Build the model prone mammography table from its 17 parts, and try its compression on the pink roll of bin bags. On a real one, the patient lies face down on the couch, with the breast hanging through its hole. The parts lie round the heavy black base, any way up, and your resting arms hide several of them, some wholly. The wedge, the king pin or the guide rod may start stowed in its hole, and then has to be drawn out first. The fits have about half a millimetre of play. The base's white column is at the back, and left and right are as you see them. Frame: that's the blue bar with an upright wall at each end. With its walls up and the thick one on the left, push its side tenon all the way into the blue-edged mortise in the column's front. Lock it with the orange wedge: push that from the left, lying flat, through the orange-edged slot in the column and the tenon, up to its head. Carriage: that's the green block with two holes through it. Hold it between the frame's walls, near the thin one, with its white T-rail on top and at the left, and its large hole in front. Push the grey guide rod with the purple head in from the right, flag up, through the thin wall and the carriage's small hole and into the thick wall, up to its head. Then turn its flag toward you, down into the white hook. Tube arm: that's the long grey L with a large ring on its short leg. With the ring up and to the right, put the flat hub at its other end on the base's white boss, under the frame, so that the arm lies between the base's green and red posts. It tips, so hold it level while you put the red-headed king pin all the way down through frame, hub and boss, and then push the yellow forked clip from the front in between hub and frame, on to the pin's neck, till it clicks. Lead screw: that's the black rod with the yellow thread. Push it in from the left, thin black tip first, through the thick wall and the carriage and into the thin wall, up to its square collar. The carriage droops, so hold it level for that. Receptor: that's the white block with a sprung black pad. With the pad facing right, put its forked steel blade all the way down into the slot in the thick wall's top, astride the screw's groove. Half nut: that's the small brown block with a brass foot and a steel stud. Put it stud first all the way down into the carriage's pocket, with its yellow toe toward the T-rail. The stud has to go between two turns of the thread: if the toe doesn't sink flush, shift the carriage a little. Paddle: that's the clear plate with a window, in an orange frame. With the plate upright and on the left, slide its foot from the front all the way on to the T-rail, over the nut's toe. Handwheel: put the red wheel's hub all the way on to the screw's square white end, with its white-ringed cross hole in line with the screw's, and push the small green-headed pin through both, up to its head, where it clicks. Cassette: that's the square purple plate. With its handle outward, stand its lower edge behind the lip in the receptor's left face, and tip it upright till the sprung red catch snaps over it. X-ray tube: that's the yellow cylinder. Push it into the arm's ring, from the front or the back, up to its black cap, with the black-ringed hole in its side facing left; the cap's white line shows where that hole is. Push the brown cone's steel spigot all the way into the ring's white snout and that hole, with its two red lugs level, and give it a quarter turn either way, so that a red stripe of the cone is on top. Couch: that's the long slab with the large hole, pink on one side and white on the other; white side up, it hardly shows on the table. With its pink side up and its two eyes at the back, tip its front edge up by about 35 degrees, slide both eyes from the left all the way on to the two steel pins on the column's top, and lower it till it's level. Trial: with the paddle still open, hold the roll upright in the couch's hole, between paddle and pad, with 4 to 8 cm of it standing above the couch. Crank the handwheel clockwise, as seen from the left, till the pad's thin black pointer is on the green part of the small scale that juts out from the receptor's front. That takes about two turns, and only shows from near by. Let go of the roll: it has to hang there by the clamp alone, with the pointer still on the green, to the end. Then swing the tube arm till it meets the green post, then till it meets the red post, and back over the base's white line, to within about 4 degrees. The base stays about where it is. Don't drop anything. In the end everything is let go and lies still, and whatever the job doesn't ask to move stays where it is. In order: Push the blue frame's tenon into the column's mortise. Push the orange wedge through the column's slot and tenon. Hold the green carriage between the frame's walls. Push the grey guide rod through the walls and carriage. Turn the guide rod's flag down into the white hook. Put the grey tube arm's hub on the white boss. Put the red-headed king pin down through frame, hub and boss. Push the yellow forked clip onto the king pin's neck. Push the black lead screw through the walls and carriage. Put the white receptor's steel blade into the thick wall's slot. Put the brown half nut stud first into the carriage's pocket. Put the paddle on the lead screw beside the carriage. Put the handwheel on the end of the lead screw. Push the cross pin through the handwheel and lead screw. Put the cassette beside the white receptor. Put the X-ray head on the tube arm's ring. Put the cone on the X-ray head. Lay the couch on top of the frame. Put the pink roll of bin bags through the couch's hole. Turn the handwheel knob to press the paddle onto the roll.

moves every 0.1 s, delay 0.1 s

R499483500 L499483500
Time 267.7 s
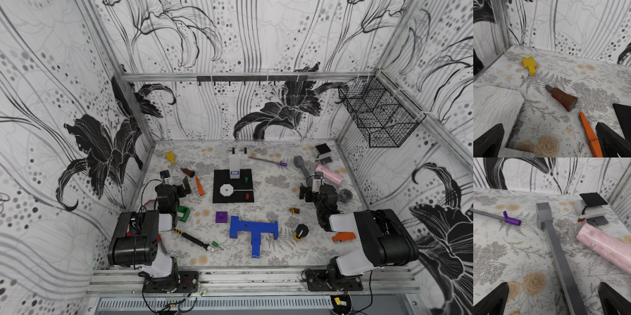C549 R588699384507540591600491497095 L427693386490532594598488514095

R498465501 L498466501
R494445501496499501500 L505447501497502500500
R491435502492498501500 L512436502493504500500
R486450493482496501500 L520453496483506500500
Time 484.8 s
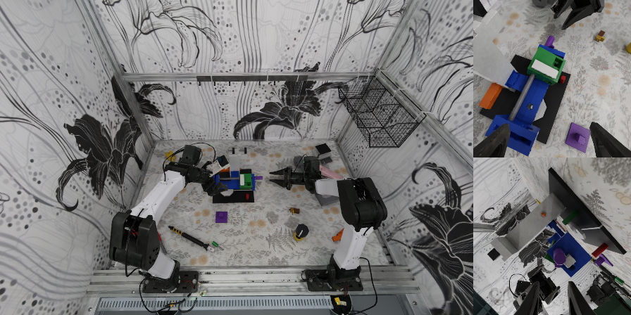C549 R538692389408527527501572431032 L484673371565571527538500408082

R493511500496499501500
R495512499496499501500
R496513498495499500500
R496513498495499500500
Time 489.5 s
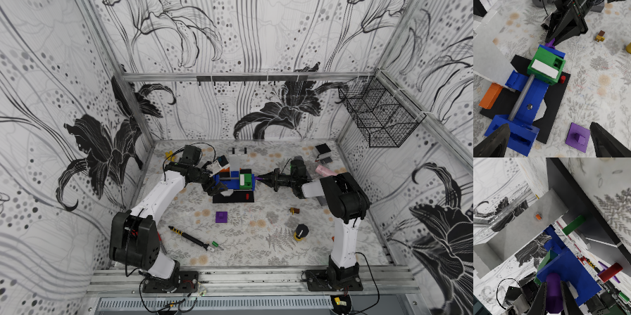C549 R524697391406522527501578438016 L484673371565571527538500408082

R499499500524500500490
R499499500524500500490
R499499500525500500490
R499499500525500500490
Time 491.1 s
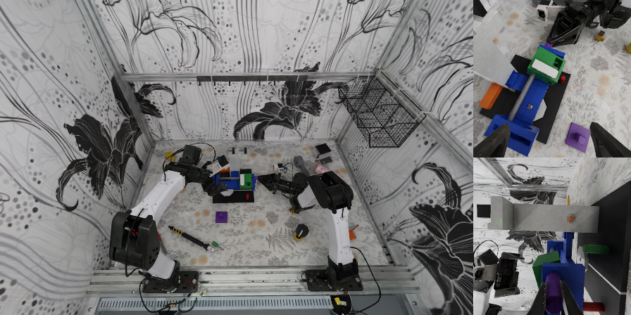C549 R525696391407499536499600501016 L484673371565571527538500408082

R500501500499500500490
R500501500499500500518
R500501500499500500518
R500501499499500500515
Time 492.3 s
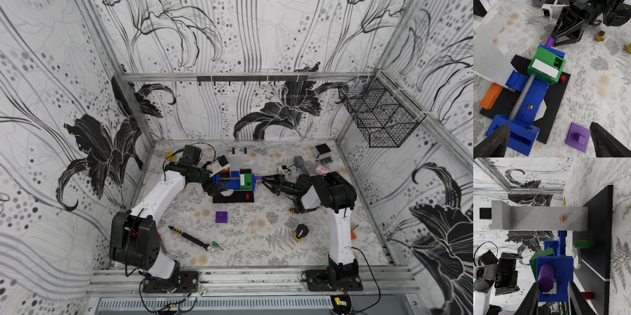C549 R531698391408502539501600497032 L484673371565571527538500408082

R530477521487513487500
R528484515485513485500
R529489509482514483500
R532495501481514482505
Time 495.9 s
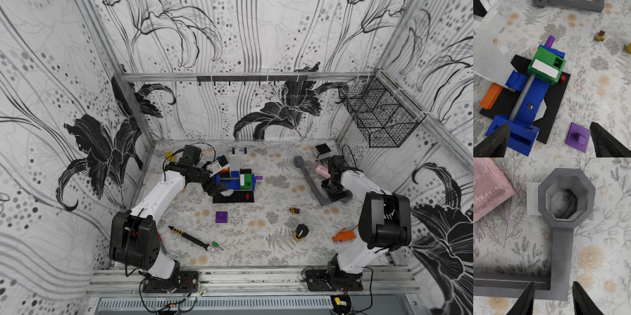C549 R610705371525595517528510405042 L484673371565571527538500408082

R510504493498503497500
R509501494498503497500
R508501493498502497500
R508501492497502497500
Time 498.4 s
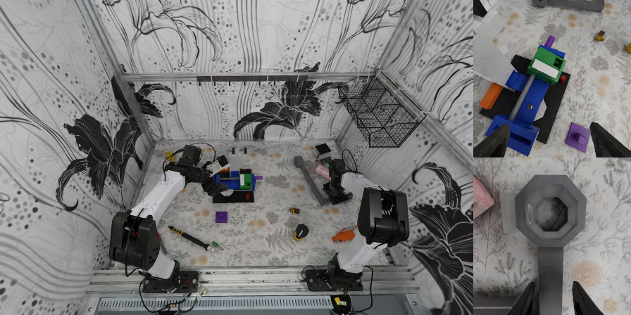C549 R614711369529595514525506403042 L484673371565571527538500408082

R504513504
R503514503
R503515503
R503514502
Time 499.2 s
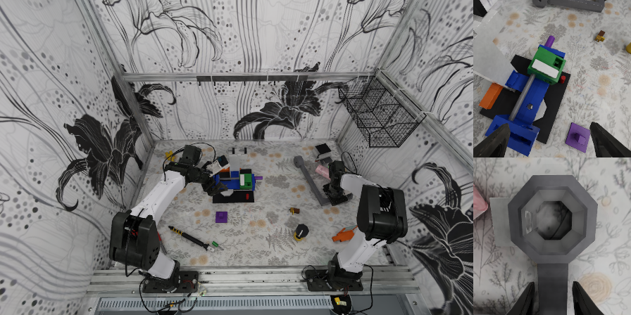C549 R616714371529595515524508403033 L484673371565571527538500408082

R500508500498498499477
R500507500499498499477
R500507500499498499477
R501507500
R500507500
R500507500
R500507500
R501507500
R501507500
R501507500
R500507500
R500507500
R500507500
R501507500
R501507500
R501507500
R499495501
R498482502500499499490
R484472503500503500490
R472462506500507501490
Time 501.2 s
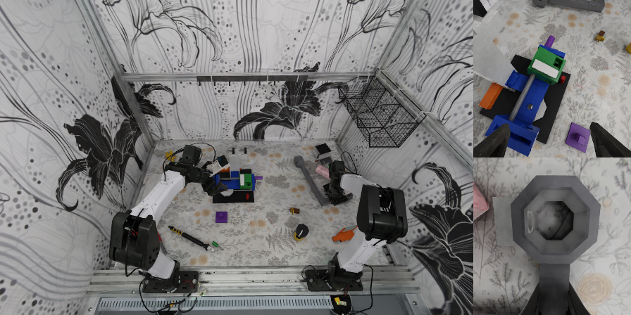C549 R616714371529595515525507403024 L484673371565571527538500408082

R459462506501511501490
R454466507503514501490
R461473503503516500490
R466483499503517499490
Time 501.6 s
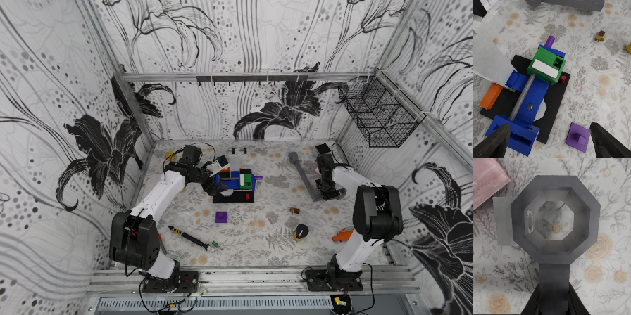C549 R603706372529595510521504402024 L484673371565571527538500408082

R471491498503516499490
R473494499503515499490
R478493502504513499490
R486495505505510499490
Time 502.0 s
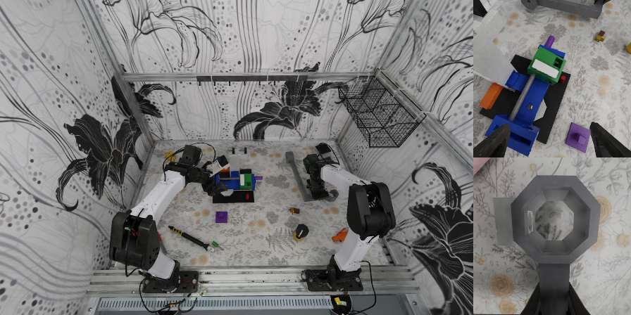C549 R593707370530595506510503401024 L484673371565571527538500408082

R494497506505508499490
R498499506505506498490
R499500507505504498490
R499501506505503499490
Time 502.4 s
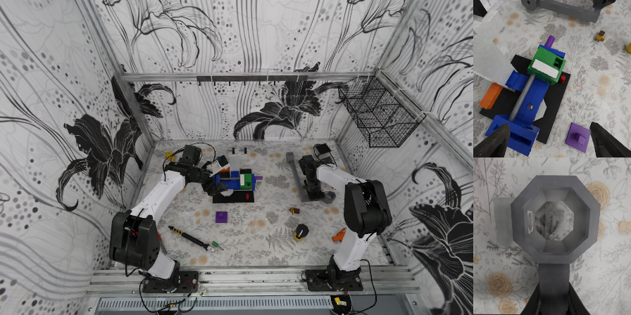C549 R591708370531595504505503400024 L484673371565571527538500408082

R498502506504502499490
R498503506504502499490
R498501506504502499490
R498498505504502499490
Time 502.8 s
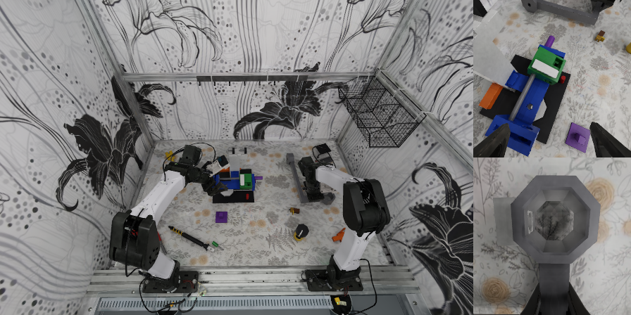C549 R591711370531595504504503400024 L484673371565571527538500408082

R498495506505502499490
R498494505504502499490
R498494505504502499490
R498493505504501499490
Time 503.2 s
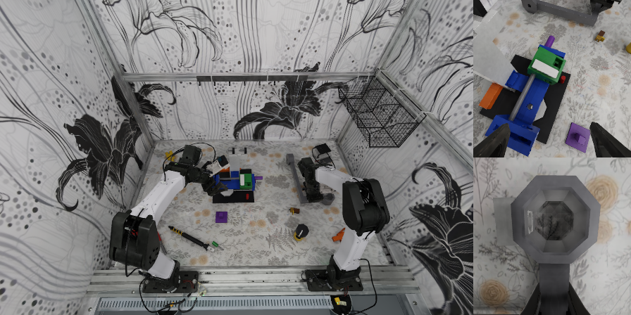C549 R591712370531595504504503400024 L484673371565571527538500408082

R498493505504501499490
R499493504503501499490
R499494504
R500494503
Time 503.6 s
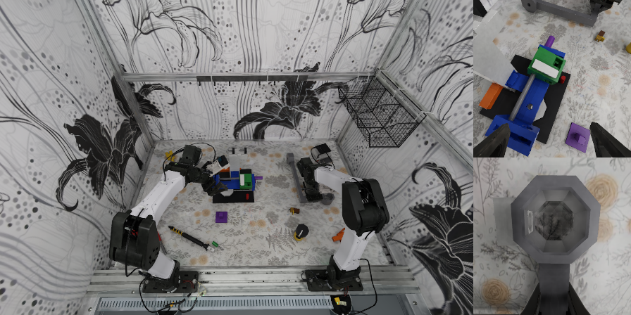C549 R591712370532594505503505400024 L484673371565571527538500408082

R499494504
R499495504
R499495504
R499495503
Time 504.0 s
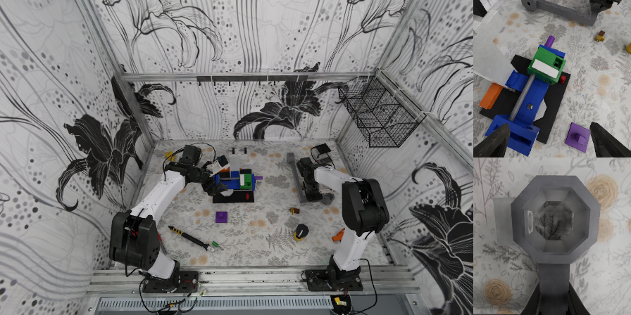C549 R591711371533594506502505400024 L484673371565571527538500408082

R500496502
R500497501
hold
hold
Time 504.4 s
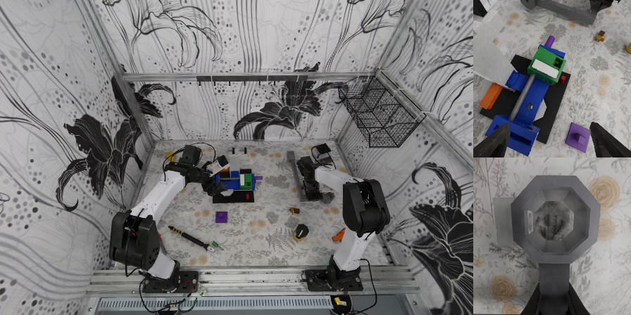C549 R591710371532594507502507400024 L484673371565571527538500408082

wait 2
R501503500
R502505501
R501508500
R501510500
R502513499499500500490
R502516497
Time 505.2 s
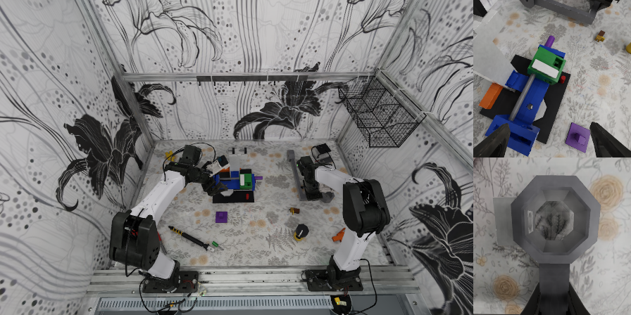C549 R591710372532594509502508400024 L484673371565571527538500408082

R502516495
R502515493497500500490
R502514493496500500515
R503514492496500500515
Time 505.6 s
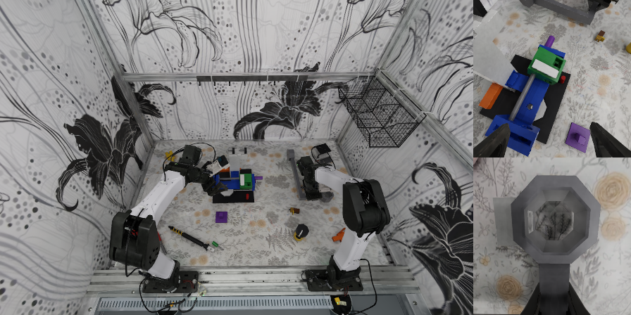C549 R590711373532594511502511401025 L484673371565571527538500408082

R502513493496500500513
R503513489495500500500
R503513488494500500500
R502511489494500500500
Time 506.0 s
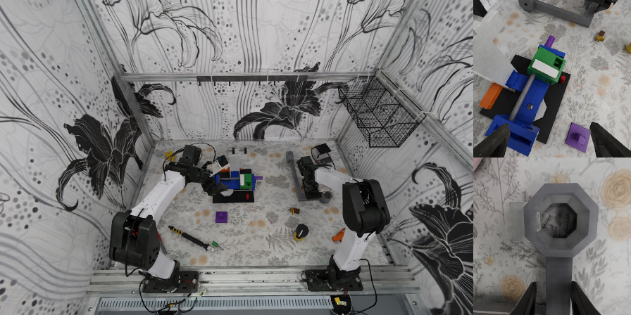C549 R590712374532594513502513401038 L484673371565571527538500408082

R496495492496500501500
R491481492497500501500
R496472487499505507500
R502465484502509513500
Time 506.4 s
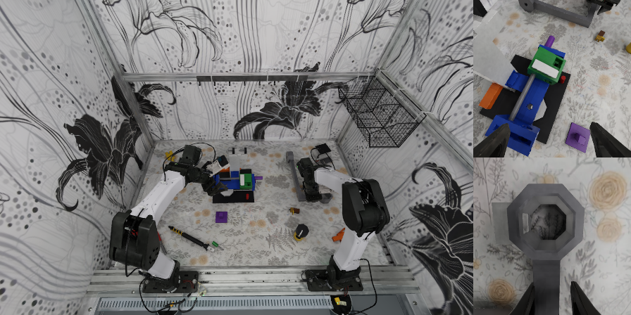C549 R591712372532594509502508400038 L484673371565571527538500408082

R507466479504513518500
R511473475505515520500
R508484474504515522515
R504489476504514523515
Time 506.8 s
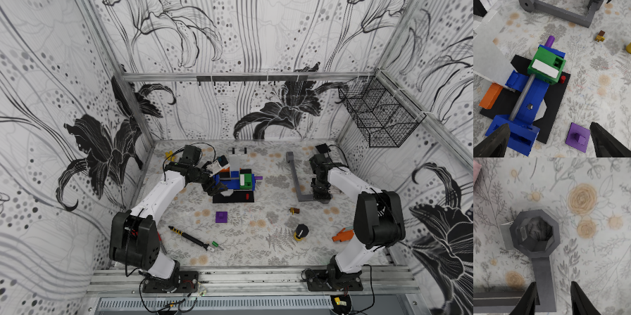C549 R594703368522597511490514401038 L484673371565571527538500408082

R502490483506514523520
R501490488508513523512
R502490494509513523515
R503490500510513523509
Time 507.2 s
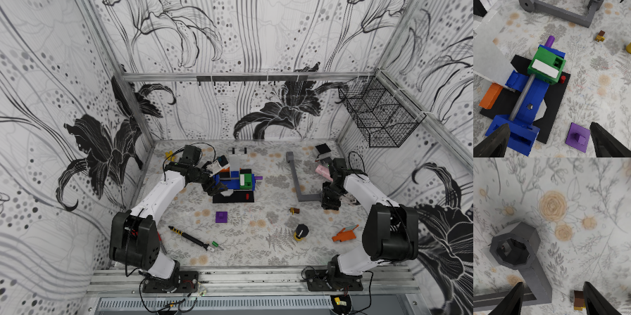C549 R599701360503599513469513406066 L484673371565571527538500408082

R505490506511514523506
R506491509511514522500
R509491513512514522500
R512491516513514522500
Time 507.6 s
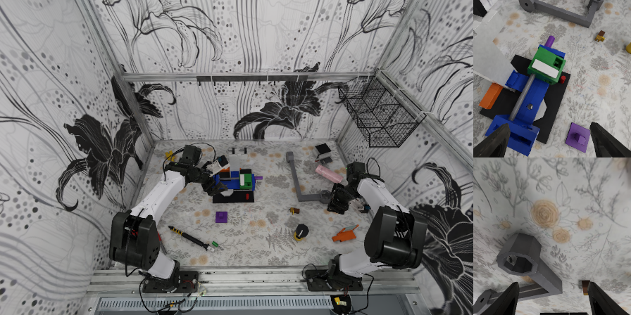C549 R604700359487597520451512413074 L484673371565571527538500408082

R514495518513514521500
R513499519512512520500
R506499517510508516500
R498502516509504512500
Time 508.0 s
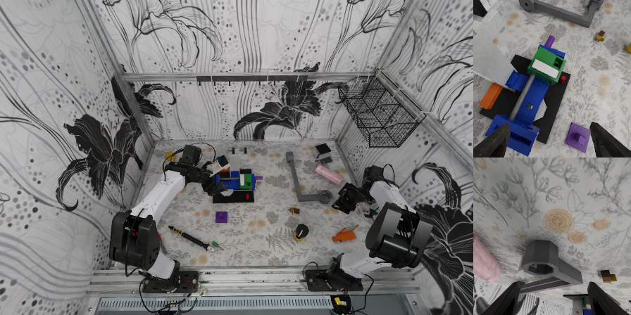C549 R611700362476592532436510424074 L484673371565571527538500408082

R492504515507501508500
R490507514505501506500
R491506513504500505500
R491505512504500504500
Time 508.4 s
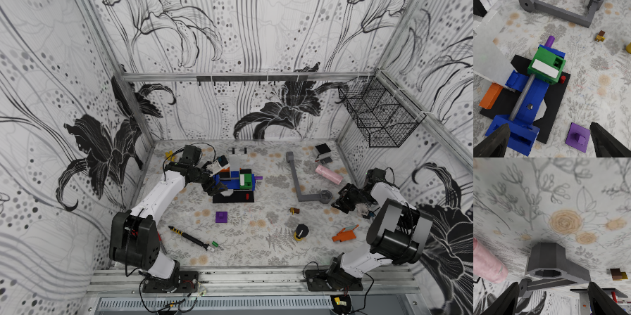C549 R612703364472589536433509427074 L484673371565571527538500408082

R491504511504500504500
R491505510504500504500
R491505511504499504500
R492503510504499504500
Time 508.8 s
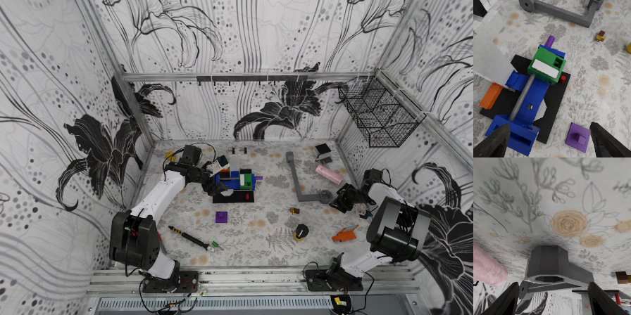C549 R611705366472588537432509427074 L484673371565571527538500408082

R492500508503499504500
R493498506503499504500
R493497505503499504500
R492498505503499504500
